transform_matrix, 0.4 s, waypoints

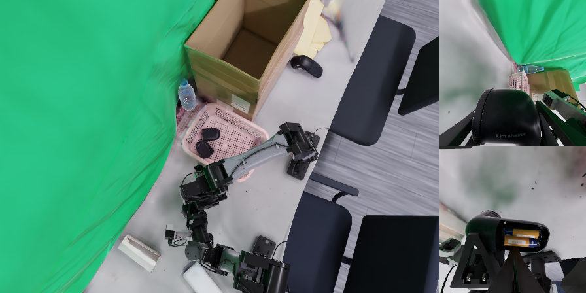R 253 121 127, 0 29 -96, -67 -71 -21, 0. L 305 155 94, 71 -66 -25, 3 -32 95, 76. Camera 171 189 1200, 12 -25 -96, -90 -44 0
right matrix: 0.740 -0.673 -0.004 0.253 -0.644 -0.710 0.286 0.121 -0.196 -0.209 -0.958 0.127; gripper: 0.000
left matrix: 0.708 0.025 0.705 0.305 0.673 -0.324 -0.665 0.155 0.212 0.946 -0.247 0.094; gripper: 0.076

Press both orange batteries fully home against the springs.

right matrix: 0.732 -0.681 -0.007 0.251 -0.660 -0.712 0.240 0.118 -0.168 -0.171 -0.971 0.097
left matrix: 0.720 0.001 0.694 0.306 0.660 -0.313 -0.683 0.151 0.217 0.950 -0.226 0.102; gripper: 0.035
